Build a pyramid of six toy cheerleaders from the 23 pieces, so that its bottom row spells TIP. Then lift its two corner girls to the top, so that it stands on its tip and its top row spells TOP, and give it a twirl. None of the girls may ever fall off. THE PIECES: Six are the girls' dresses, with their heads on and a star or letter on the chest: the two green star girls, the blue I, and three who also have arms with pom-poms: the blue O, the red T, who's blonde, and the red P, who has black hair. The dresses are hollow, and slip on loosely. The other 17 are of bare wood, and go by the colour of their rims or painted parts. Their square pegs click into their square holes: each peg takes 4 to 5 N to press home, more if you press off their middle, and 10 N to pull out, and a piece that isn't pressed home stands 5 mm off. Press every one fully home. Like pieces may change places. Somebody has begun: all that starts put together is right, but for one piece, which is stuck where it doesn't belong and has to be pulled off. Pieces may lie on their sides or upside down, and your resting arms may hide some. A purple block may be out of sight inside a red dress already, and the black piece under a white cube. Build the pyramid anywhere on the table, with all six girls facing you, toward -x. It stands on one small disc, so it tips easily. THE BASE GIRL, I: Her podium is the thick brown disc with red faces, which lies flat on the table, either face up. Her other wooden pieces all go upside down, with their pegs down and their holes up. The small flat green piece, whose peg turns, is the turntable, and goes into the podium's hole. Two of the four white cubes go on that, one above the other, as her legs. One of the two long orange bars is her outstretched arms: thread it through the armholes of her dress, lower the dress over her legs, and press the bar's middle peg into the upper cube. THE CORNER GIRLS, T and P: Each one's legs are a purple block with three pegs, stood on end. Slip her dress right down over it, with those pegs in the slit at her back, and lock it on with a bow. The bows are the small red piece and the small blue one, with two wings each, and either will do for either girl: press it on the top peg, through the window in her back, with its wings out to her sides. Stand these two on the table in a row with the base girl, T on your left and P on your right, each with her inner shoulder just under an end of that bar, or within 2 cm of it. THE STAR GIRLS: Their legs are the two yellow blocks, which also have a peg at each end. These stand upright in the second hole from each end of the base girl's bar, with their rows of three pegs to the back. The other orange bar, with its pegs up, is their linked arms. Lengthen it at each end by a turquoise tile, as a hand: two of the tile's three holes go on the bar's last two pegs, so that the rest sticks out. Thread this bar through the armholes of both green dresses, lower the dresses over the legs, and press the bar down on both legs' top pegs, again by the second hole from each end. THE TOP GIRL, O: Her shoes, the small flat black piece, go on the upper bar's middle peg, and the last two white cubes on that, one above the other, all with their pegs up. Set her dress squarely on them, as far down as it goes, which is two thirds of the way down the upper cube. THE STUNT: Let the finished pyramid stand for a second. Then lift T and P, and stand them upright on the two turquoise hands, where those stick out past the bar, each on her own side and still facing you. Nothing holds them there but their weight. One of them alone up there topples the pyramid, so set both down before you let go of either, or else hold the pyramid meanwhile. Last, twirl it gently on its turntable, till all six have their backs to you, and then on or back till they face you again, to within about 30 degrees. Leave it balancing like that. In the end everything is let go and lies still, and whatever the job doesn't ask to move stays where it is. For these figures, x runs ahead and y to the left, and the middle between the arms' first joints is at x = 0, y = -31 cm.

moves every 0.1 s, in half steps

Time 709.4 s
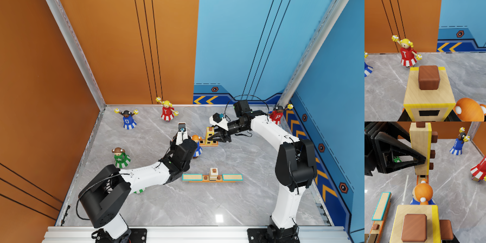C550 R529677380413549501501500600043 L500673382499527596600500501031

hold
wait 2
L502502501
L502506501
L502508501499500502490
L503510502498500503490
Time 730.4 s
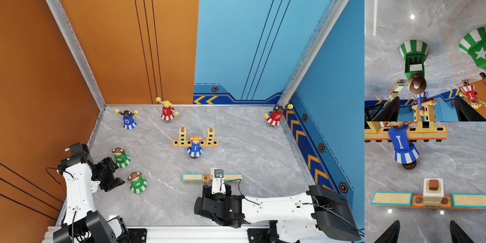C550 R534695332497556583600503502067 L437688336538587531448492585072

R517484514515506495500 L522522483487500487500
R519486512515506495500 L521520485489500488500
R521486511515508495500 L521520485489500488500
R521486511515508495500 L520516487489500488500
R519486512515506495500 L517508487489500488500
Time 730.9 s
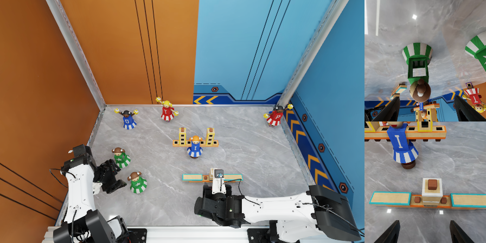C550 R534695332497557582600502502067 L438691335539587530449494586072

R517484514515506495500 L515504488489500488500
R516484512515506495500 L516504486489500488500
R516484512515506495500 L516504486490500489500
R516484512514506497500 L517502487490500489500
R516484512515506498500 L516502486490498489500
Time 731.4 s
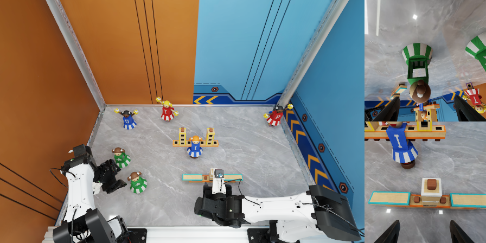C550 R534696332498557582600501502067 L438692335539587529449494586072

R516484512515506498500 L516502486490498489500
R516484512515506498500 L516502486490500489500
R516484512515506498500 L516502486490500489500
R516484512515506498500 L516502486490500489500
R511484512514506500500 L516502486490498489500
R507482512512506500500 L516502486490498489500
R502486508509504501500 L516502486490498489500
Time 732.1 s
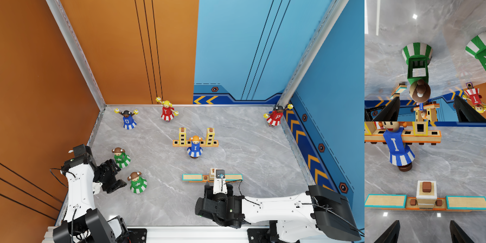C550 R536695333500554584600499500067 L438692335540587529449494586072

R501488506506502502500 L516502486489500491500
R501490506506502502500 L516502486489500491500
R500490504506502502500 L514502485489498491500
R500490504506502502500 L513502487489498491500
R500490504 L513502487489498491500
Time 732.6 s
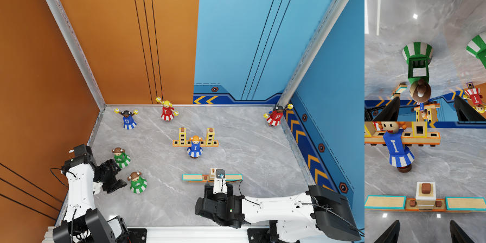C550 R536695333501553585600499500067 L438692335540587529449494586072

R500492504 L513502487489498491500
R500492504 L513502487489498491500
R500492504 L513502487491498492500
R501492503 L510500488493498493500
R501492503 L507500493496500495500
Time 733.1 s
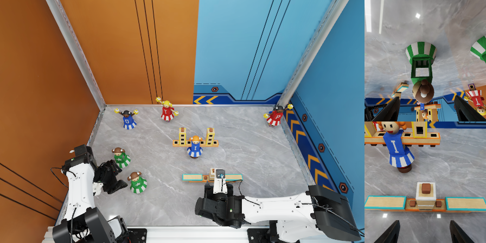C550 R536695333500553585600499500067 L439692334542587527449498586072

R501492503 L506500494
R501492503 L506500494
R501492503 L505500496
R499492502 L503500495
R499494502 L503500495
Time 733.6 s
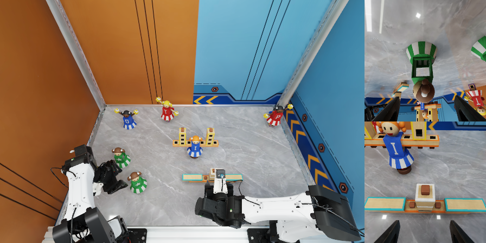C550 R536694333501551586600499499067 L440692334542587527449498586072

R499496502 L503500495
L505500496
L505500496
L505500496
L502500497
R489500514501498506500 L502500497
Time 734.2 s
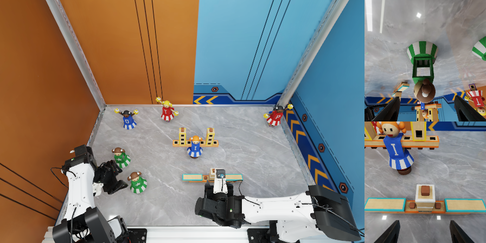C550 R536694334501551586600499499067 L440692334542587526449499586072

R478502527503494507500
R480506535503494507500 L504500498
R482510536501494506500
R482516536500492504500
R482522536498492503500
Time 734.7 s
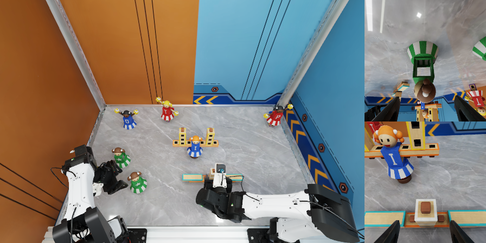C550 R536694341500547588600503498067 L440692334543587526449499586072

R480524523496490502500
R481524519494492501500
R480522516494492501500
R486524517493494500500
R489524514494494498500
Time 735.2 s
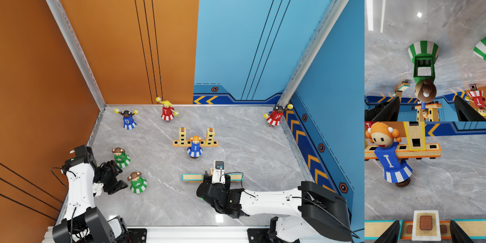C550 R536697346501547588600503498067 L440692333543586526449500586072

R487520509493492500500
R491520504493494500500
R495522504492494497500
R500526504492496497500
R499526502492496497500
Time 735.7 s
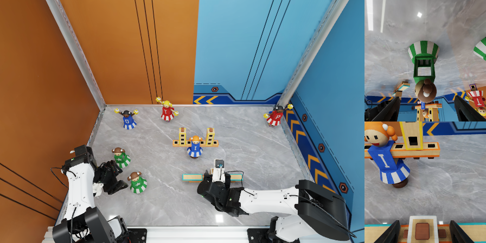C550 R537698347502547588600502497067 L440692333543586526449500586072

R496522500492496497500
R489516498493494500500
R489516498493494500500
R489514498493494500500
R489514498493494500500
R489514498493494500500
R489514498493494500500
R489514498493494500500
